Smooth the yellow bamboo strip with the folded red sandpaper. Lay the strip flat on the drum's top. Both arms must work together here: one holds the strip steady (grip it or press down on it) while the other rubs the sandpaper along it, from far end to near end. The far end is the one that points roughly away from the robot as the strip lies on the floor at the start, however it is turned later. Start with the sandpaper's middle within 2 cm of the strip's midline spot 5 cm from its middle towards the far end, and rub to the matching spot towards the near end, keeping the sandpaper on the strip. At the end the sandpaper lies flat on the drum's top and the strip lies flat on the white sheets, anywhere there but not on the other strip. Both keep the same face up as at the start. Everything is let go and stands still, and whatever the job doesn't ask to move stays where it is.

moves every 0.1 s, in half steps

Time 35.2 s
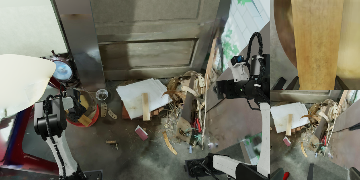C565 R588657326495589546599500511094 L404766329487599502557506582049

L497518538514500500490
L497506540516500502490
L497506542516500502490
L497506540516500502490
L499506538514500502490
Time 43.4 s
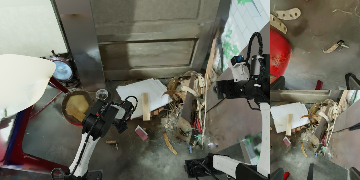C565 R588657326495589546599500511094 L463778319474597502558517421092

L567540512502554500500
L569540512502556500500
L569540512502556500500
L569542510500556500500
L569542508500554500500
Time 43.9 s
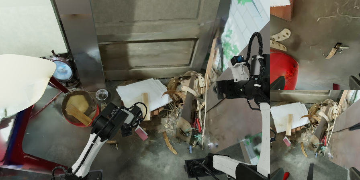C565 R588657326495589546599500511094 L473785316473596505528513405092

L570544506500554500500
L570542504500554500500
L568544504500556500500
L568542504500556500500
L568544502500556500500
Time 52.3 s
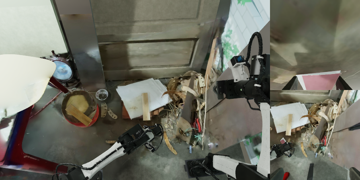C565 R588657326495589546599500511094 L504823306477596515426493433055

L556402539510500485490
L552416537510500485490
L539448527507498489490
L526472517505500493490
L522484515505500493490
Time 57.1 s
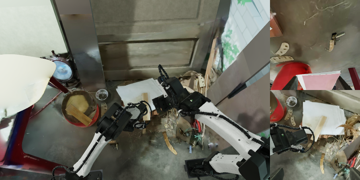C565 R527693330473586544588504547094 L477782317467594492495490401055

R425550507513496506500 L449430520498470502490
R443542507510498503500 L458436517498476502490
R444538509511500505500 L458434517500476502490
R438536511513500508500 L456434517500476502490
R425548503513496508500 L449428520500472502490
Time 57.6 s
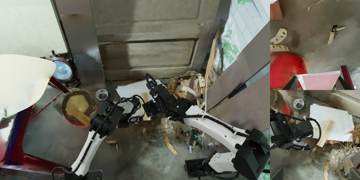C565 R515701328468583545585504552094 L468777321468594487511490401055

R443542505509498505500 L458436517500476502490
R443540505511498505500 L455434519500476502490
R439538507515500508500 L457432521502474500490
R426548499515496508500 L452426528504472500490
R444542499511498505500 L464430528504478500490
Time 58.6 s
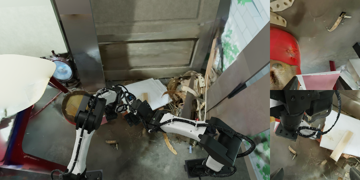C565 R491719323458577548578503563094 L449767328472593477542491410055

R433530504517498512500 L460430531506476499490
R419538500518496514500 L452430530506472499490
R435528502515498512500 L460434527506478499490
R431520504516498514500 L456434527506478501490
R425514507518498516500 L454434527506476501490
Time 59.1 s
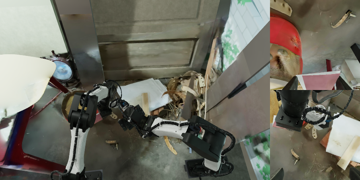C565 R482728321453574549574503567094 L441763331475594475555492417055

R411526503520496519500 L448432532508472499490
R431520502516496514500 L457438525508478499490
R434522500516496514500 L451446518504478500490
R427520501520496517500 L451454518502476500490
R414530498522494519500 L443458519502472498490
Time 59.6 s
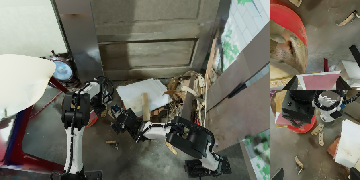C565 R470736318446568550571503571094 L431759335479594474567494426055

R432524496518494514500 L454466515502478500490
R434524496518494514500 L447474506498476500490
R430520499520494517500 L447480504498476500490
R416530496522492519500 L440482511500474498490
R436526492518494514500 L451488502498478500490
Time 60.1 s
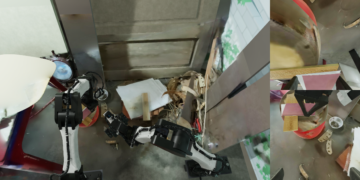C565 R458745315439561551566503575094 L420757339484595475578497437055

R441530489518494514500 L447490502496478498490
R435528490520494517500 L447488504496476498490
R421534488522492519500 L438486511500472498490
R441528489518494514500 L449486504500478498490
R445530489518494514500 L450490500498478498490
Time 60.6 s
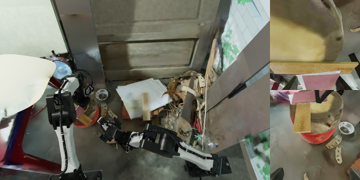C565 R447754311433555550561501580094 L408756342488596475586498450055

R440530493520494517500 L451494502498478498490
R426538493522494519500 L444496509500476496490
R434550500517494512500 L444510511502480498490
R446550510511496505500 L452518512502484498490
R459538519508498503500 L469524510502492498490
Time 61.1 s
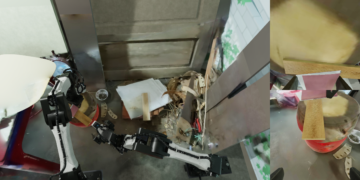C565 R435763311427546551557500582094 L398759345492597477592498460055

R469530524 L481524510
R476532519 L486520512
R486536516 L484514518
R496540514501500492500 L484508514
R502540514501500492500 L487504510
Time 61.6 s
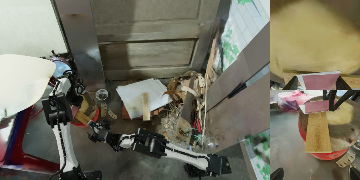C565 R429764313426543551557500582094 L397764345493597476592498462055

R501522512500500496500 L491492509
R497504510502500502500 L493480509504500502490
R499502508 L495480509
R499502506 L493480509
R499502506 L493480509
R499502506 L493480509
R499502506 L493480509
R499502508 L493480509
R499502506 L493480509
R499502506 L493482507
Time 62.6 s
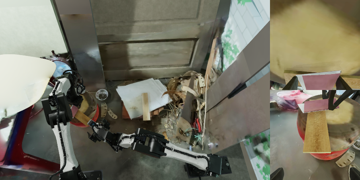C565 R429764314426544551557499582094 L396764346493597476592498462055

R497500506 L495482505
R498502504 L495482505
R498502504 L495482505
R498500504 L495484505
R498502504 L495482505
R498502504 L495482505
R498502504 L495482505
R498502504 L495482505
R498502504 L495482505
R500502504 L495484505
R502504504 L495484505
R502504502 L497484506
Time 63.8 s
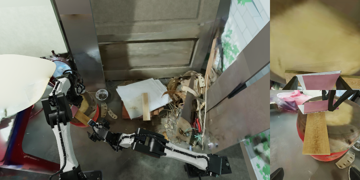C565 R428764315426543552557499582094 L396764346492597477592498462055

L498486504
L498486504
L498486502
L498486502
L498486502
L498486502
L498486502
L498486502
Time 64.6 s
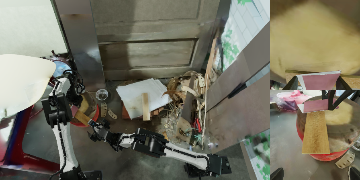C565 R428764315426543552557499582094 L396764346492597477592498462055

L498488502
L498488504
L498494502
hold
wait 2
R498510504500500498500
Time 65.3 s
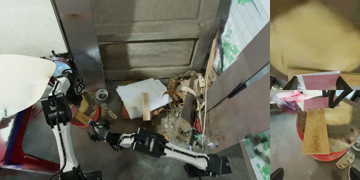C565 R428764315426542552557499582094 L396762347492597477592498462055

R497518508499500494500
R490522513499498494500
R486526516499498492500
R483528520497498492500 L494510503
R484530516495498489500 L491520505
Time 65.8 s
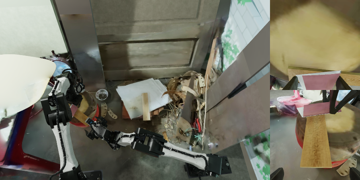C565 R423764318424539552557499582094 L396762347492597478592499462055

R493530509495498487500 L492520503
R496530503495498487500 L495534495
R498532502495498487500 L497544490
R500530502495498489500 L499544488
R504528500495500489500 L499550488494502499490
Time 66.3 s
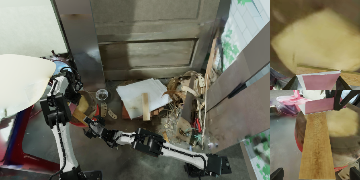C565 R420766320425540552557499582094 L394760349492598481593501463055

R506526501495500489500 L500558484494502499490
R504514500497500492500 L504552482492502497490
R502504498497500496500 L506548481492502497490
R504504498 L506548481492502497490
R504504498 L506548481492502497490
R504504498 L506548481492502497490
R504504498 L508548481492502497490
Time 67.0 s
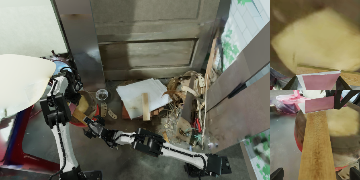C565 R420766320425541552557499582094 L394761349492598480593501463055

R504504498 L508546481492502497490
R504504498 L506540485492502497490
R502502498 L505530493
L502524496
L502522498
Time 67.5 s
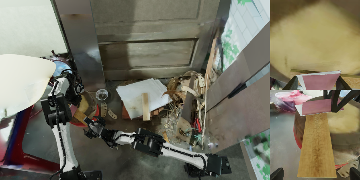C565 R421768320426543552556498583094 L395764347492597478593499463055

R500494500 L502520498
R500494500 L502520498
R500492500 L502520498
R500494500 L502520498
R500492502 L502520498
R498492502 L502520498
R498492502 L502520498
R498492502 L502520498
R498492502 L502520498
R498490502 L502520498
R498490502 L502518500
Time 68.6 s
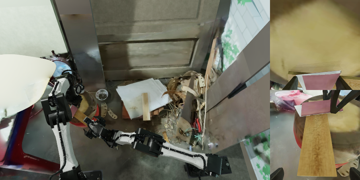C565 R421768319426543551556498583094 L395765346493597476593498462055

R498490502 L502510504
R498492502 L499502506
R498492502 L499502508
R498492502 L499502508
R498492502 L499502508
R498476502 L499502508
R498462500 L499502508
R498462500 L499502506
R490452503 L499502506
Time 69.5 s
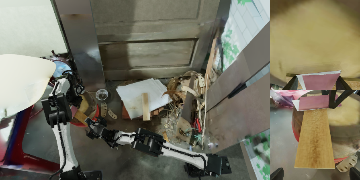C565 R423770319427546551556497583094 L395766346493597476593497462055

R483452506503502508500 L499502506
R483464504503502508500 L499502506
R485474504503502506500 L499502506
R485480504503500506500 L499502506
R485484504501500506500 L499502506
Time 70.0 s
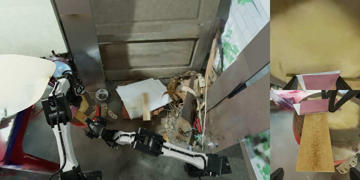C565 R422768319427545551556498583094 L395766346493597476593497462055

R488488503501500506500 L499502506
R492492503 L499502506
R494498501 L499502506
R494498501 L499502506
R494498501 L499502506
R494498501 L499502506
R494498501 L499502506
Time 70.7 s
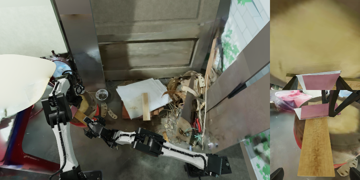C565 R421766320426543551556498583094 L395766346493597476593497462055

R496502502 L499502506
R500510500 L499502506
R504516498 L499502506
R506520497 L500502504
R506522497
R506522497
R506522497
R508522497
R506522497
R506520497
R506520497
R506520497
R506520497
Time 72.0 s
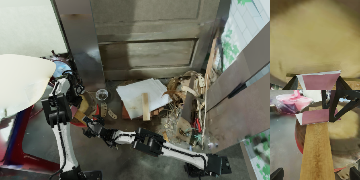C565 R420764320425542552556499583094 L395766346493597476593497462055

R506520497
R506518497
R504510498
hold
hold
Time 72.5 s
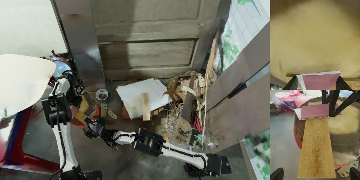C565 R421767320426543551556499583094 L395766346493597476593497462055

hold
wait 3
R500498500500500500481 L500506500
R500500500500500500481 L500512498
R500500500500500500490 L500518496
L500518496
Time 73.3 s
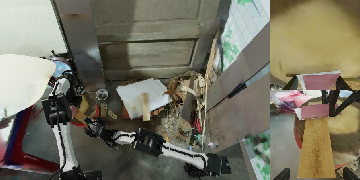C565 R421767320426543551556499583076 L395766346493597476593497462055

R500500500500500500460 L500518496
R500500500500500500460 L502518496
R500500500500500500460 L502518496
R500500500500500500460 L500518496
R500500500500500500460 L500518496
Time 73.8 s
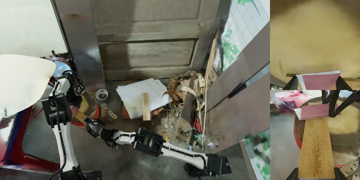C565 R421767320426543551556499583049 L395766346492597476592498462055

R500500500500500500460 L500518496
L500512498
L500508502
L500508502
L500506502
L500508502
L500508502
L500506502
L500506502
L500508502
L500506502
L500506502
L500508502
L500506502
L500506502
L500508502
L500506502
L521496496501500494490
L541484493501498488490
L550486484501498488490
L559486477499498488490
L568488470498496486490
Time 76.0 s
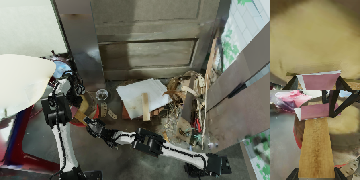C565 R421767320426543551556499583049 L395766346490597479592501460055

L575490465496496483490
L584490458494492481490
L589492450492490479490
L589488446491490479490
L590488440487490478490
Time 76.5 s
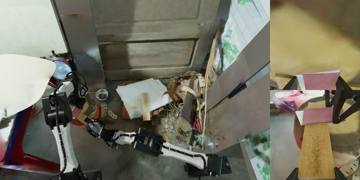C565 R421767320426543551556499583049 L400766345488598485591504459055

L588488436484490480490
L587488430482490480490
L586486426480492479490
L584486422480492481490
L580484419478492481490
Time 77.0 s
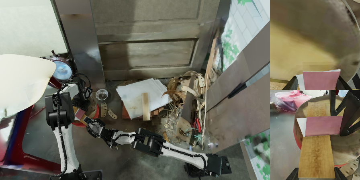C565 R421767320426543551556499583049 L409767342490599487591503459055

L578482419478490483490
L568480424478490483490
L560480425478490485490
L543484431477490489490
L532486433477492491490
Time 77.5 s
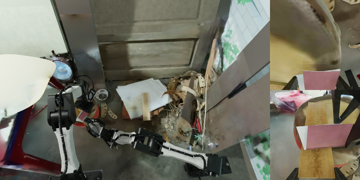C565 R421767320426543551556499583049 L414767340491599488591503459055

L524490434477492493490
L520492436476492495490
L516496437476492497490
L509498439476492501490
L509498439476492501490
L509498439476492501490
L511498439476492499490
L511498439476492499490
L511498439476492499490
L511498439476492499490
L511498439476492499490
L511498439476492499490
L511498439476492499490
L511498439476492499490
L511498439476492499490
L511498439476492499490
L511498439476492499490
L511498439476492499490
L500500500500500500490
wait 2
L501500494
L498480502500498500490
L493460507502498500490
L493448509
L493438509
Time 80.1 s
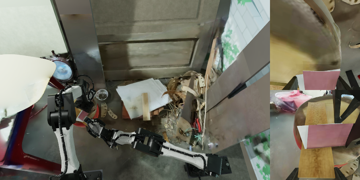C565 R421767320426543551556499583049 L414767341491599489591503458055

L482432512502498498490
L475428507501498494490
L454448496495498489490
L441468485490498487490
L457476475488500486490
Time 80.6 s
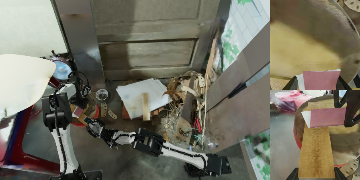C565 R421767320426543551556499583049 L405764347493600496591505459055

L466486468484500486490
L478492463480502485490
L488486470482502486490
L489482472483500488490
L489482471483498492490
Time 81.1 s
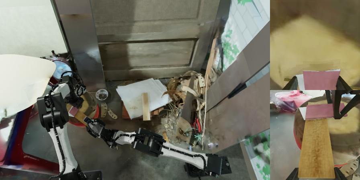C565 R421767320426543551556499583049 L398766348495600496590503457055

L491484471481498492490
L496486467481498494490
L496484463481498494490
L492484465482496496490
L495480471486496496490
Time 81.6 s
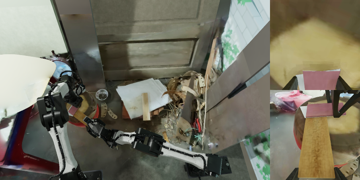C565 R421767320426543551556499583049 L396766350496600495590502456055

L499474476489496495490
L499474476489496495490
L501474474488496497490
L501474474488496497490
L503476472489496495490
